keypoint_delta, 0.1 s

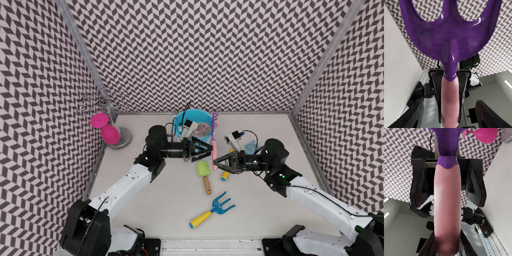R 78 570 317, -100 1 0, 1 94 33, 27. L 53 557 359, 100 1 -2, 0 -95 -32, 65. Camera 884, -1 77 64, 100 1 0

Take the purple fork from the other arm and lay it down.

R500500500500526509500474491 L513495506501501503500500505
